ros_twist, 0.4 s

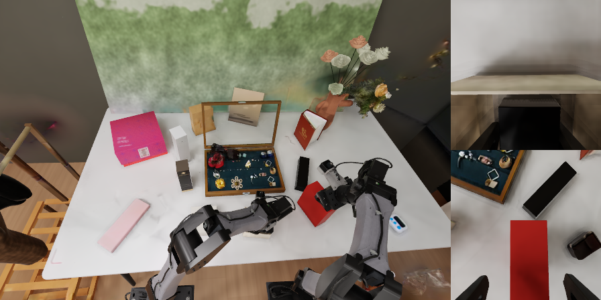R 281 -346 192, 51 9 -86, 39 -91 14, 77. L 242 -114 19, 29 -3 -96, -13 -99 -1, 55. Camera -71 43 879, 63 -4 -78, -4 -100 2

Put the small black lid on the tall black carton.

right_twist: {linear: {x: 0.000, y: 0.000, z: 0.000}, angular: {x: 0.00, y: 0.00, z: 0.00}}
right_gripper: {position: 0.077}
left_twist: {linear: {x: 0.001, y: 0.000, z: 0.000}, angular: {x: 0.00, y: -0.01, z: 0.00}}
left_gripper: {position: 0.055}
